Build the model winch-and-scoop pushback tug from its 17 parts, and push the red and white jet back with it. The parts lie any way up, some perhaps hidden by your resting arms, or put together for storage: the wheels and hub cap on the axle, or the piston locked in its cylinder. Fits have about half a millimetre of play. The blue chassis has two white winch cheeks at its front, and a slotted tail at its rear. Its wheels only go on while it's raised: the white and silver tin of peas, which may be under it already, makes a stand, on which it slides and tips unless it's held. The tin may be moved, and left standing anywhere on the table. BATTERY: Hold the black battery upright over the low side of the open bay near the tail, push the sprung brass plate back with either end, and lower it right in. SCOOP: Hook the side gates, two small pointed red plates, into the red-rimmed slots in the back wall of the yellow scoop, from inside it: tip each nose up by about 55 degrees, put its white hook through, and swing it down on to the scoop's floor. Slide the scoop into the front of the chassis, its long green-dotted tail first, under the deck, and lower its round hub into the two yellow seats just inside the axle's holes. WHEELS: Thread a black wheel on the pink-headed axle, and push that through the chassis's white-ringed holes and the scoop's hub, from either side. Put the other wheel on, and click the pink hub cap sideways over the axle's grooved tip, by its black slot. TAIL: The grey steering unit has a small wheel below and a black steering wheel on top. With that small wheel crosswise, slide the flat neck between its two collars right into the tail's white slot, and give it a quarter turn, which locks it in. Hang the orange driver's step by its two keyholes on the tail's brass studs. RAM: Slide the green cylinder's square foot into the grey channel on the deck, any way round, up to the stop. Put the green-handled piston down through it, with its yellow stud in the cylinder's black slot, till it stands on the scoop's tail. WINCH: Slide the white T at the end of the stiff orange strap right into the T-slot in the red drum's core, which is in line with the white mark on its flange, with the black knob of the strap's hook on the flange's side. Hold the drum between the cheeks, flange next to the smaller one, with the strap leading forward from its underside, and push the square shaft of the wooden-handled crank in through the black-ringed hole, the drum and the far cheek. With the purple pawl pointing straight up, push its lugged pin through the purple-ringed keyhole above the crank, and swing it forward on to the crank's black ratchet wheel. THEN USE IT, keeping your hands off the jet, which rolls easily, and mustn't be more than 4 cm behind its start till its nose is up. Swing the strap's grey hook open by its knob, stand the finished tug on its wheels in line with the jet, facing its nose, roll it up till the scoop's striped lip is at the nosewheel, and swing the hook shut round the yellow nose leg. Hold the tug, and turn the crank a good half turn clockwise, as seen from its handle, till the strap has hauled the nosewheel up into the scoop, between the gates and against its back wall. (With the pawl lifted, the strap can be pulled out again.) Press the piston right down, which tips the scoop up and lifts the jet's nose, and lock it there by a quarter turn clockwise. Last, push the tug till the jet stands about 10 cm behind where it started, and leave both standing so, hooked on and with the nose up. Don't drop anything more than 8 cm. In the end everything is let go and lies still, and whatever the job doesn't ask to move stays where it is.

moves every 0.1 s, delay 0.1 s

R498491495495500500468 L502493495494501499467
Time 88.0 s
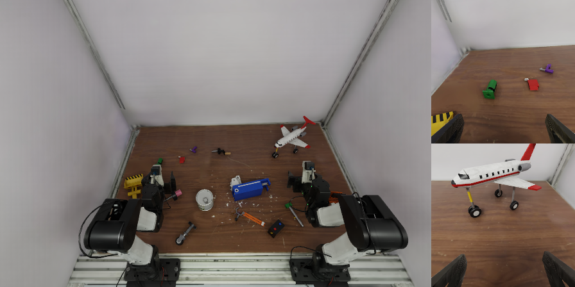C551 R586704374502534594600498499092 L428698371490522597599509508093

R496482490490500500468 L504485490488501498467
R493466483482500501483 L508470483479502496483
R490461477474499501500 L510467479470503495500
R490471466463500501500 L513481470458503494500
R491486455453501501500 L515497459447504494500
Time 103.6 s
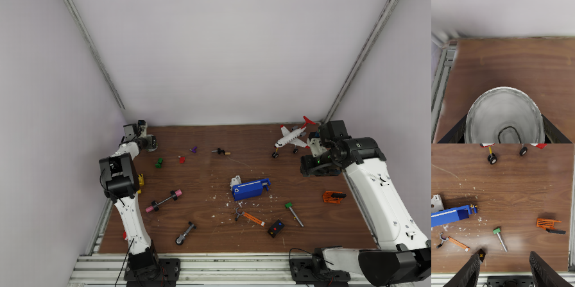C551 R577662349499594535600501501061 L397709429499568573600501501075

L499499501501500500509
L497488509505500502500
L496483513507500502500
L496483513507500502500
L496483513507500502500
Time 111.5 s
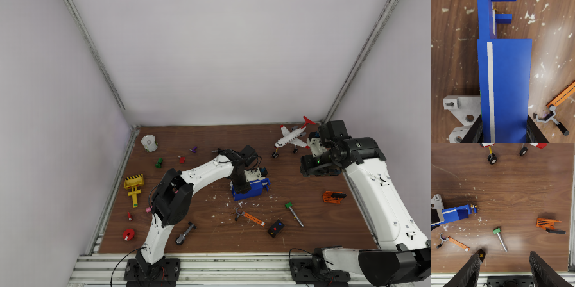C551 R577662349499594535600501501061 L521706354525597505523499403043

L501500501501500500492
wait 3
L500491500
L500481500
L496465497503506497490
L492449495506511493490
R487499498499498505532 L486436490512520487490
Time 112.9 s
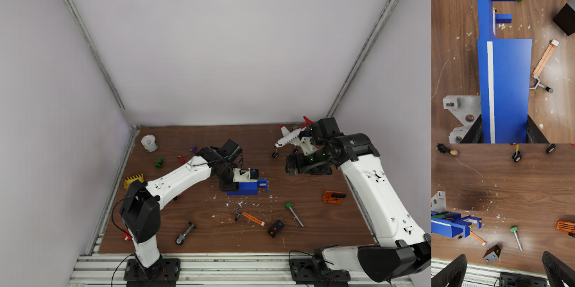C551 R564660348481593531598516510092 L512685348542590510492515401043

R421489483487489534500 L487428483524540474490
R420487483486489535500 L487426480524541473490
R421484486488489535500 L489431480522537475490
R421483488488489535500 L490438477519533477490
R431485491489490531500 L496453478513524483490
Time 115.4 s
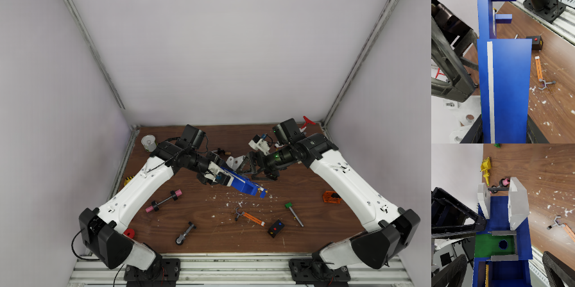C551 R517653340424564499563575518092 L504655340577564501455556430043

L500502502
L500502502
hold
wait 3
R496504500500500501500
R493507499
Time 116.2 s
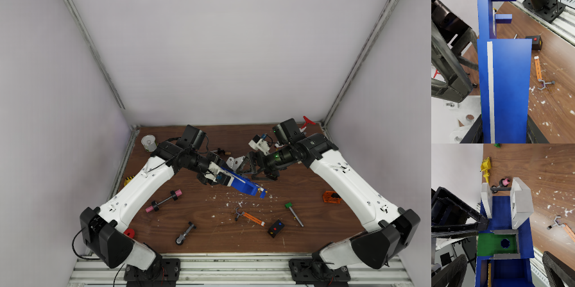C551 R517653340424564498563575518092 L504656340577564501455555430043

R491507499501501502500
R491503501502502503500
R492499503504502503500
R493496503505502503500
R494494503505502503500
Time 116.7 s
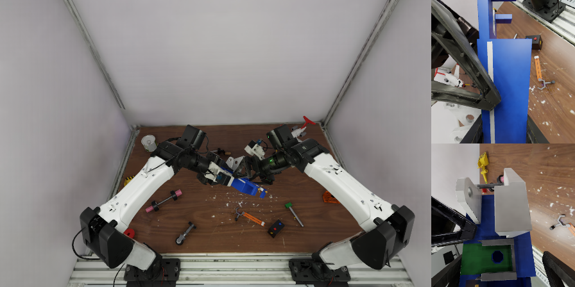C551 R513659339423564496563576516092 L504656340576565501455555430043

R495494503505502502500
R497493503505502502500
R499492502505501501500
R501492502504501501500
R502491502504501501500
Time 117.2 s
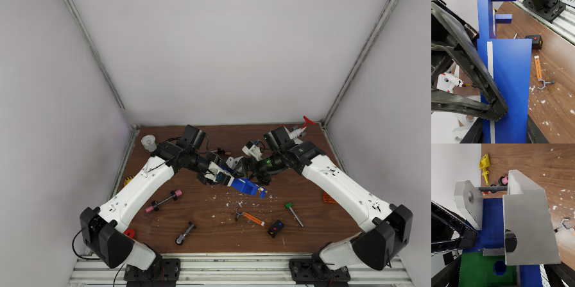C551 R511660339423564497562576516092 L504656341576565501455555430043

R502491502504501501492
R502491502504501501492
R501491501504501501484
R501492501503501501484
R500494501502501501484
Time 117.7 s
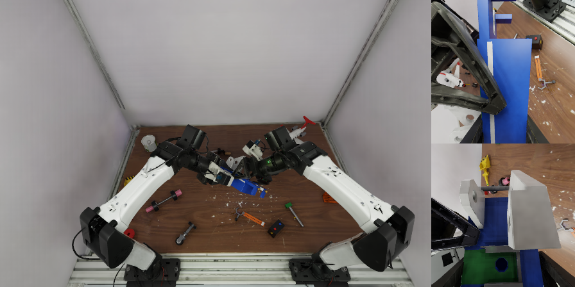C551 R512659339423563499562576518076 L504656341577564501455555430043

R501498501500501500484
R501498501500501500492
R501498501500501500492
R500498501500500500492
R500498501
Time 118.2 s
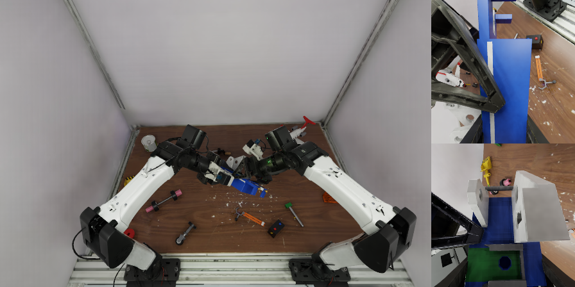C551 R512658339422563499562576518072 L504656341577564502455555430043

R500498501
hold
hold
hold
hold
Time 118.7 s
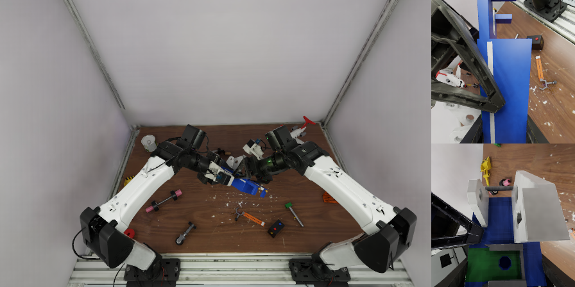C551 R512658339423564500563576518072 L504655341577564501455556430043

hold
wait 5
L499501499500500501514
L499501499500500501507
hold
hold
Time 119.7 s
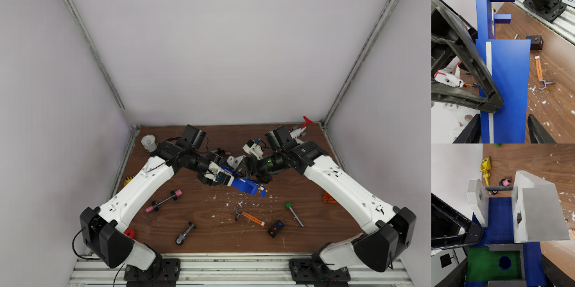C551 R512658339423564499563576518072 L504656341577564501455555430051

hold
hold
hold
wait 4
L493493500
L486487500
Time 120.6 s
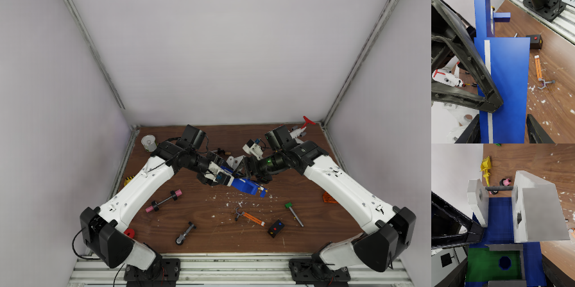C551 R512658339423563499562576518072 L504656341576565501455555430050

L479483500
L477481498
L484487493
L492492491497502499500
L498497490497503499500
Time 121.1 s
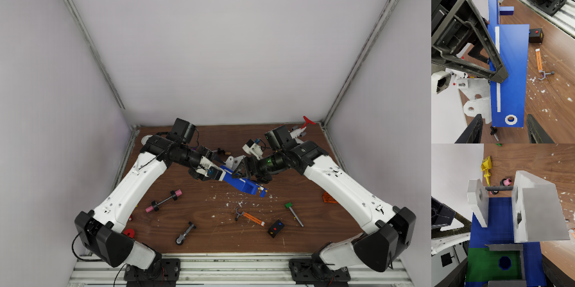C551 R511658339423563499562576518072 L497651343575566505455556430050

L500497492497502498500
L500496494498502498500
L501496495498502498500
L501496496
L501497498
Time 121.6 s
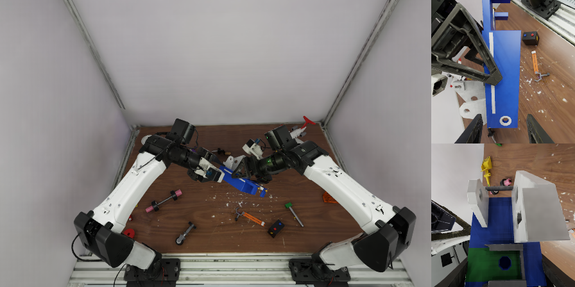C551 R511658339422563499562576518072 L497650341575566502454555430050

hold
hold
hold
hold
R499511501506498498490 L491506504497493501492
R498521502512496495490 L482511507494487501492
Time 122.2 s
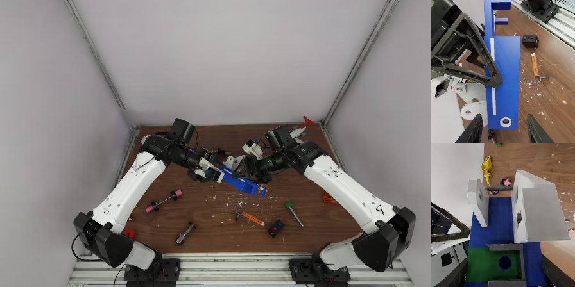C551 R511658339422563499562576519072 L497650341576565501455555430048

R496539504521493491490 L468520511489476502484
R495549505529490488490 L459526514486469503484
R494552508536488486490 L454529518484464504489
R494550514540487486490 L453531522484462505500
R494548519543487487490 L452533523483461506500
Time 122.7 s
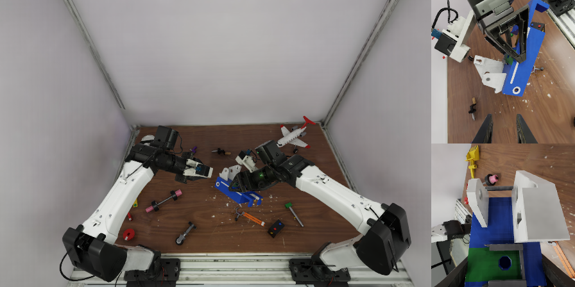C551 R509676338430572504566562542072 L483656344573567514479542412027

R493547521545487487490 L451534522482460506500
R493546522545488487490 L449534522482460506500
R491543524545488488490 L448534521482459506500
R492535526540490490490 L447535520482459507500
R493530526535493491490 L447535519482459507500
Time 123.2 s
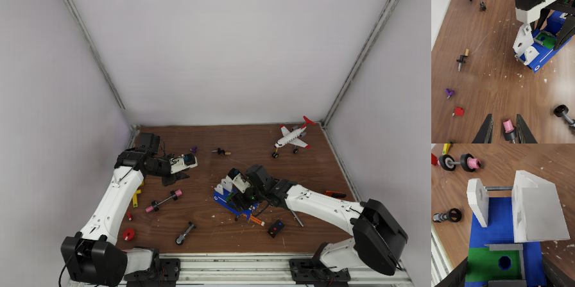C551 R507699338439576523560526575072 L464667351558576530523519405027

R495514523526497495490 L446536519482459507500
R496501519519499498490 L445538520481459507500
R498494515513501500490 L444541520480459507500
R500496511509502499490 L444542519480459507500
R502499507506502498490 L444540518481459507500
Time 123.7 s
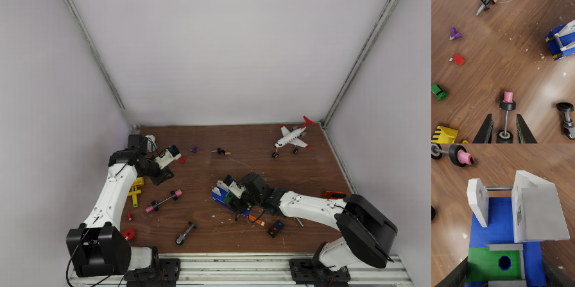C551 R505704343440572535555506583072 L444678357538586534566501425027

R503501505505502498490 L443537517481459507500
R502501504503502499490 L443534518482459508500
R502502503 L442532519483459509500
R501501501 L442532517482459509500
L442533515481459509500
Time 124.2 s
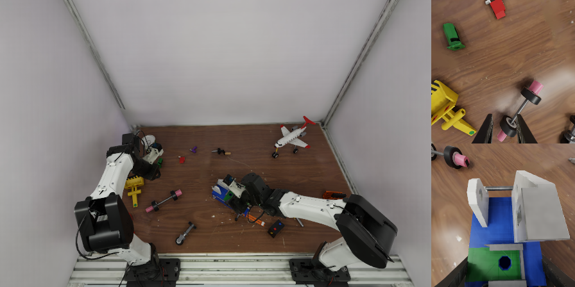C551 R505704344442571539557501582072 L424691363519595525593491465027

L442533512480459508500
L444533509480459508500
L451529504481464508500
L459525500483469507500
L474517495487480506500
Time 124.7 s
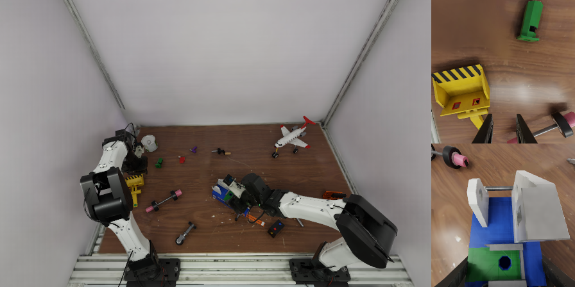C551 R505704345442571540557501582072 L403702372505599509598493517027

L485511492491488505500
L492508490493494505500
L494507492494496505500
L494507493495497505500
L494507493495498504500
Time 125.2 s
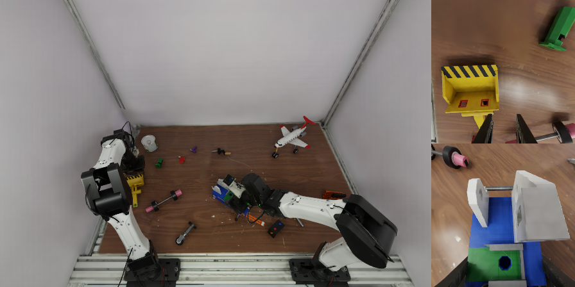C551 R505704345442571540557501582072 L401703371503600505596496526027

L496507495496499503500
L498506496496500502500
L499506497497500501500
L500503498
hold
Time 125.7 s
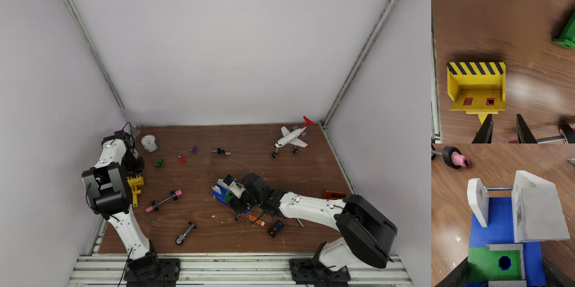C551 R505704345442571540557501582072 L399705370500600501596500528027

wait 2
L501509501
L501517501
L500521500
L500523501
L499519503
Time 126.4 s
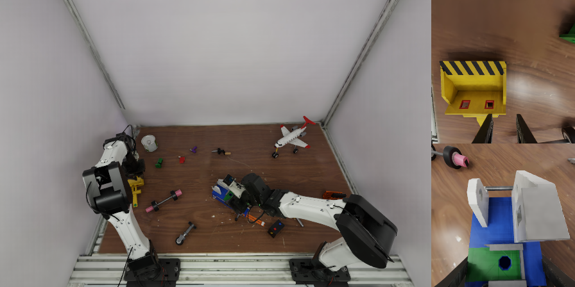C551 R505704344442571539557501582072 L400708369500600499596500528027

L499516505
L499514504
L500513503
L500513502
L500513502
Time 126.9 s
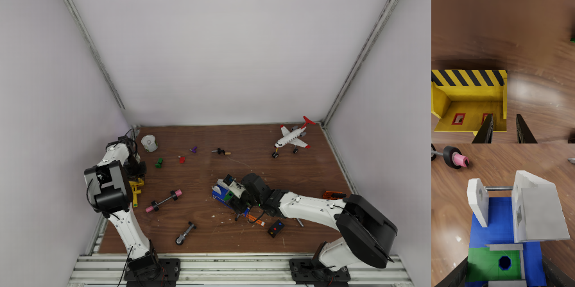C551 R505704344442571539557501582072 L400713369500600500596500528027

L500513502
L500510502
L500507502
L500505501
L501504501
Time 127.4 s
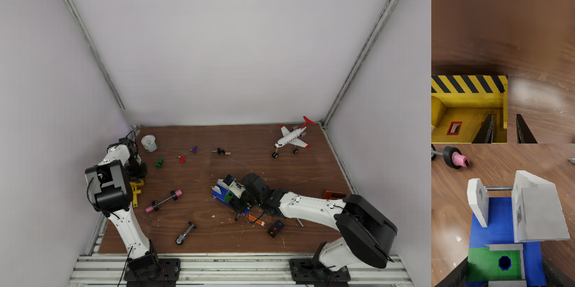C551 R505704344442571539557501582072 L399715369500600500596500528027

L501504500500500500492
L501503500500500500492
L500503500500500500485
L500502500500500500487
L500501500500500500490
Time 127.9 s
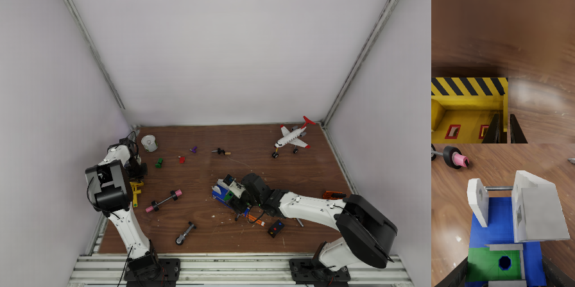C551 R505704344442571539557501582072 L399716369500600500596500528009

L500500500500500500495
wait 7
L500490500
L500480500
L505463502500499500497
L509447504501497500497
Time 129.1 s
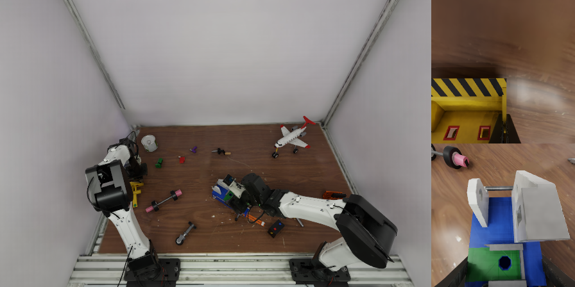C551 R505704344442571539557501582072 L399715369500600500596500528004

L529447508501491500497
L549454508500486499497
L569464508499479498497
L577470509499474498497
L578474511500470498497
